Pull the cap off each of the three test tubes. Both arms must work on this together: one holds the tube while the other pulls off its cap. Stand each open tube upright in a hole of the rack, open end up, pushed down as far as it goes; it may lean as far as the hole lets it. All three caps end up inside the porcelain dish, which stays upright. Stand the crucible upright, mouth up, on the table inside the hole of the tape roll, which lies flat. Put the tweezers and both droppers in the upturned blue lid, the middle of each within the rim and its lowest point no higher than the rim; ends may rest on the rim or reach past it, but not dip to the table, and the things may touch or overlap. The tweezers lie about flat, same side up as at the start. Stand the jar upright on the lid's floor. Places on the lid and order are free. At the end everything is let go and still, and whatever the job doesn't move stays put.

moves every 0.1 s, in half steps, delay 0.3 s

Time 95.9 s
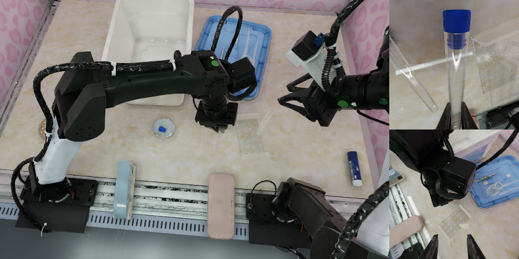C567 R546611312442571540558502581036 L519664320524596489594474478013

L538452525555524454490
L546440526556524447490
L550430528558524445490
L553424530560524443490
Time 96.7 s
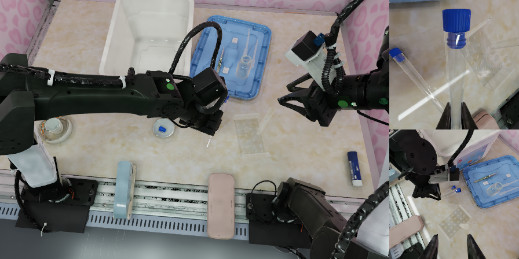C567 R546611312442571540558502581036 L516659320550586513577463449013

L564394521562524441490
L564386519564524441490
L565380515564524441490
L565374511564524441490
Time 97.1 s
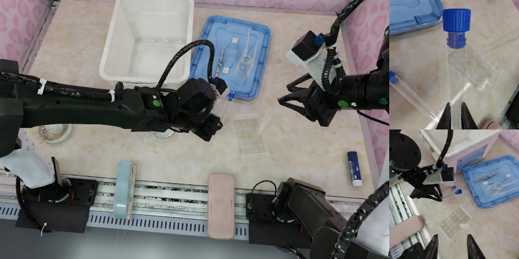C567 R546611312442571540558502581036 L519658321565572523564464432013

L569366509566524441490
L567366505566524441490
L566370503564524443490
L562382497562524447490
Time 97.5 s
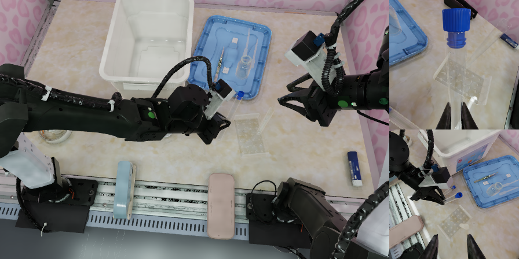C567 R546611312442571540558502581036 L525652321579554527549471418013

L556406494558522451490
L549420490555522454490
L537444489543518461490
L527462490533512465490
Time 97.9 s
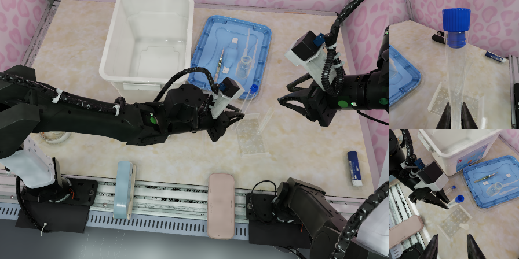C567 R546611312442571540558502581036 L533642322590532529535485407013

L517474493524508470490
L511480493520506472490
R490512507 L510478495516504475490
R481524514 L510474495514504475490
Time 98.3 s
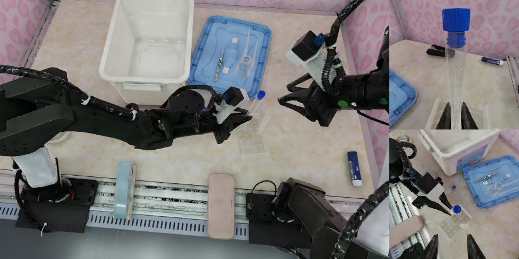C567 R546611312442571540558502581036 L537643321594521525527496404013

R473538518 L510460495512502475490
R472542524 L508452495512502477490
R474540530500508500500 L508448495512502477490
R475540536500508500500 L508448497512502479490
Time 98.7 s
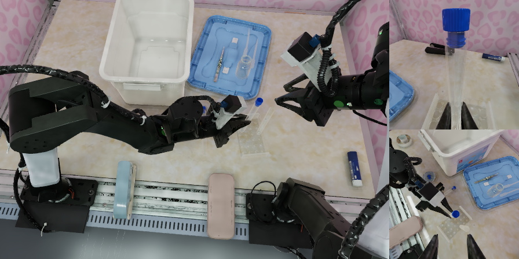C567 R544613313441571539556502583036 L537649321595519525526498403013

R479534538502510502500 L508452495511502481490
R481530538502510502500 L506456496511502481490
R488518529504508502500 L506458496509502483490
R496506522504508500500 L504464498507502485490
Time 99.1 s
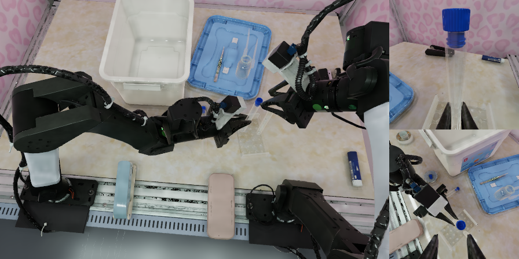C567 R539620315441572536555503583036 L538648321595516525526498403013

R499500516504506500500 L502474500505502490490
R499500510 L502482500503500492490
R498500506 L500490500
R498502506
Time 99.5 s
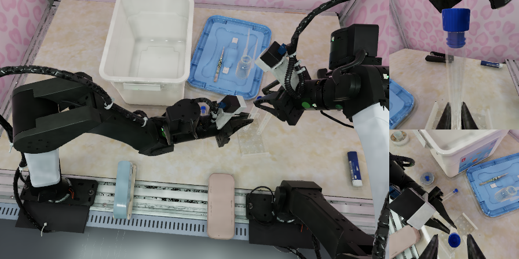C567 R537623318442572538557503582036 L538644321596510525525500403013

R498502504 L500504500
L500506500
L500506502
L500506502
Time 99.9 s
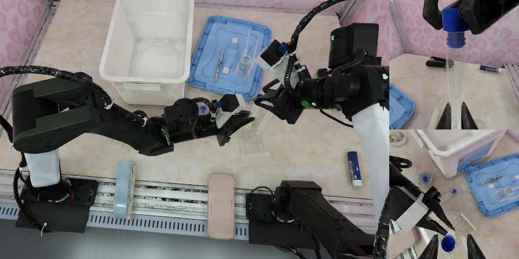C567 R537623319442572539558503581036 L538642320597507524524501403013

L500506502
L500504502
hold
hold
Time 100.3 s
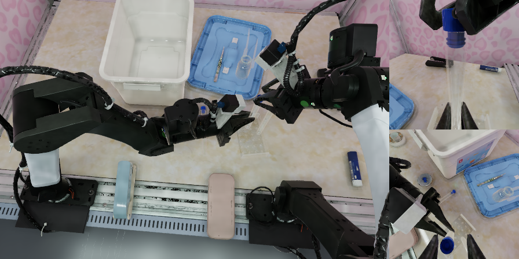C567 R537623319442571540559502581036 L539642320597507524524501403013

hold
R496496496
R491492493
R491492493
R498492496
R502494500
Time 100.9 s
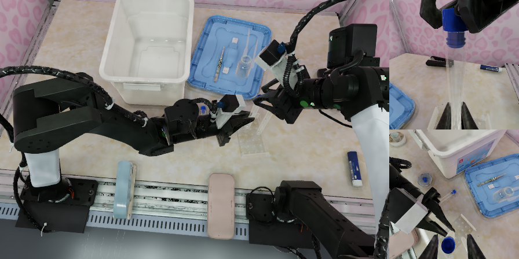C567 R536623319442571539558502581036 L538642321597507525525501403013

R502496502
R502496502500502500464
R502496502500502500464
R502496502500502500485
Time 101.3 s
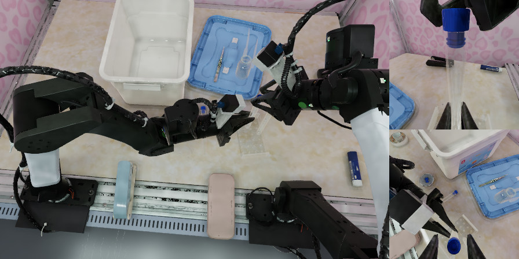C567 R535623318442571539558502582036 L538642321597507525525501403013

R500496500500500500488
R500496500500500500488
R500496500500500500488
R500486500 L498504500498500506490
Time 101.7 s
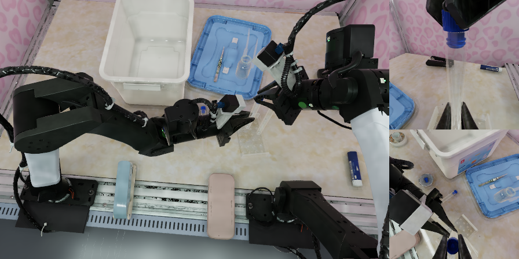C567 R536623318442572539558502581014 L538643320597507525525501403013

R500476500 L498510500495500512490
R500466500 L496512500493500517490
R498458502 L492518501492500523490
R496456502506498504490 L488528501490500527490
R496460502506498504490 L486540499490500529490
R496464500506498504490 L486550499488500531490
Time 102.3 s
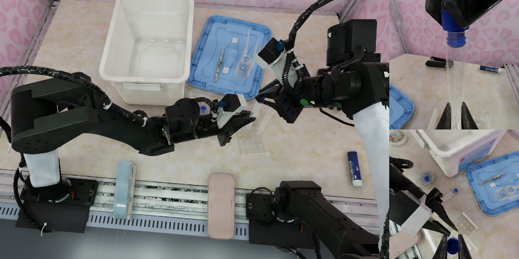C567 R536621318443573538559504581014 L539641320597507525525501403013

R494464500508498503490 L486558497489500533490
R494462500508498505490 L484564499489500535490
R492460503508496505490 L480568500489498535490
R490462503509496507490 L480572500489498535490
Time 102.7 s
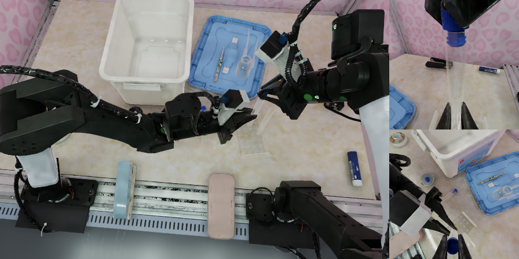C567 R537618318444574537559504580014 L539638320597510524524501403013

R488466503511496507490 L480576500489498535490
R490470503511496507490 L480578500489498533490
R490482501507496508490 L486546501493498519490
R490490501504496506490 L490522503497498508490
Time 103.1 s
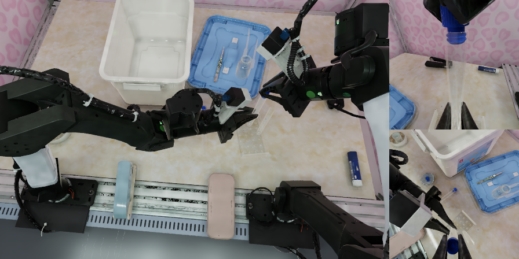C567 R537615318445575538560504580014 L539639320596515523524500403013

R490492501502496506490 L492512505
R494494500502496504490 L494506504
R496496502
R498496502
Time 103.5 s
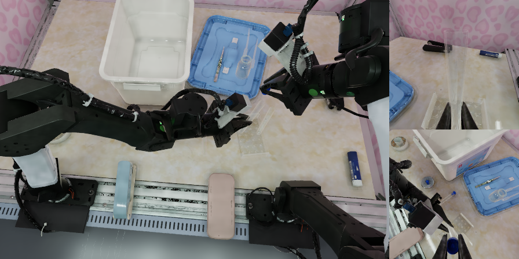C567 R536613318444573539559502580014 L537646319594526523524499403013

L500496500
L500496500
L500494500
L500494500
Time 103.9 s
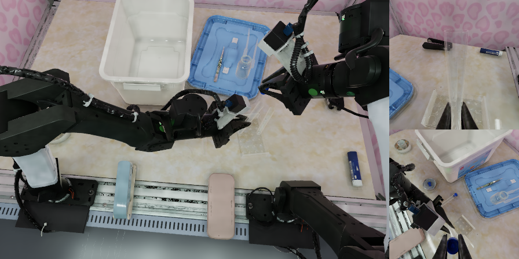C567 R536612318442572539559503581014 L537647319593528523524499403013

L502494500
L502494500
L502494500
L500494502
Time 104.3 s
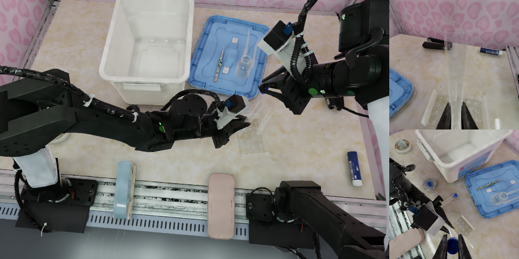C567 R535612318442571539558503581014 L537647319593528523524499403013

L500492500
L502494500
L502494500
L500494500
L500494502
L500494500
L500496500
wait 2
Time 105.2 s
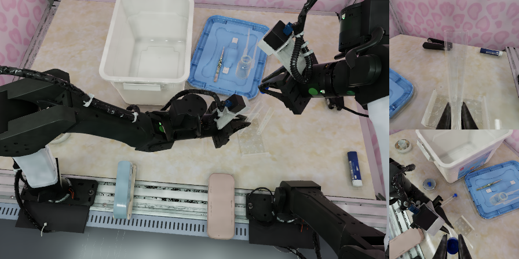C567 R536612318442571539558502582014 L537647319593527523524499403013

R514516497 L511494487503502492490
R528530494 L524492474507502481490
R537544489 L531492465510500475490
R537552481 L537502459510500473490
R534554477496492502490 L530510468508500477490
R532554475498492504490 L521506482506498479490
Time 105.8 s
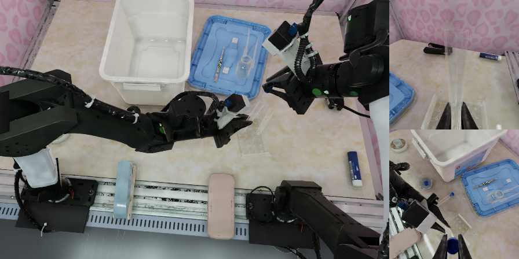C567 R539613319444571542560501580014 L538645318595521524524500403013

R528554472496490504490 L512508495505496486490
R526554472496488504490 L506512500503496490490
R524552472496488506490 L504522498
R526554472496488506490 L504532498
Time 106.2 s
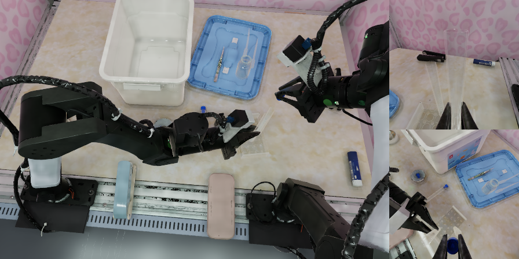C567 R547621318446572543562500578014 L542647313597511523523501403013

R524554472495490508490 L502530496
R522552472495490508490 L502524496
R514546473495490508490 L502516496
R506538473497490508490 L504516496
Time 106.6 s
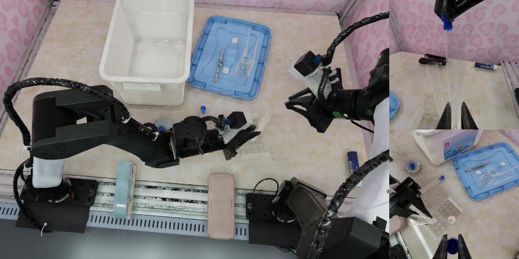C567 R555628317447572544562498579014 L543648313597507525525501403013

R494522476499490508490 L504518496
R484514479497492510490 L502518496
R478510482493494513490 L502516496
R477508482491498513490 L502510496
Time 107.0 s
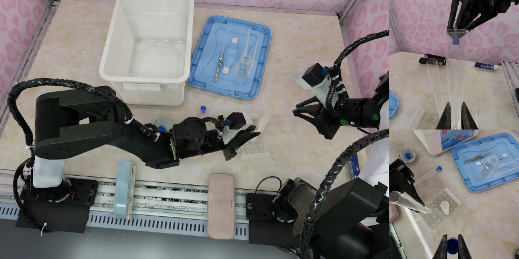C567 R561634316446573543560497580014 L543648313597506525525501403013

R478508482489500513490 L502506498
R478508480489500513490
R483506483491500513490
R487504487493500509490
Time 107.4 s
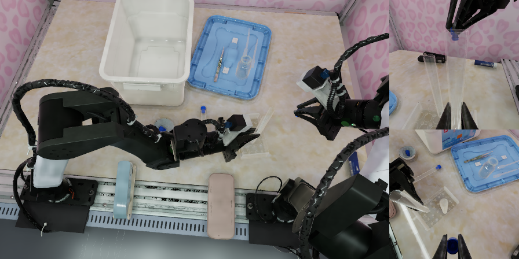C567 R562635316446572543558495581014 L543650312597508525525501403013

R491500493496500506490
R496500496
hold
hold
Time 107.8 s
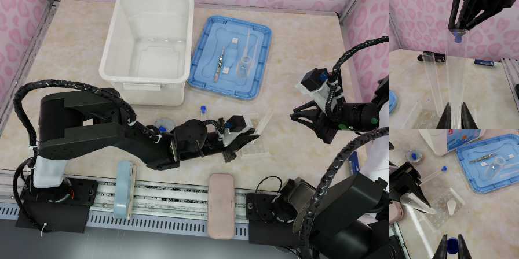C567 R560635314442571540558501581014 L543651312597508525525501403013

hold
hold
L498498500
L494500500
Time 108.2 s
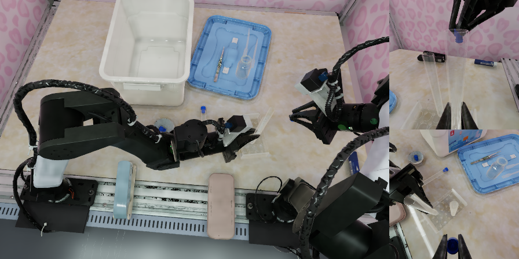C567 R559635313441571540558502581014 L543651312597508525525501403013

L494500500
L494500500
L494512500
L494520500
L494530500
L494538500
L494534500
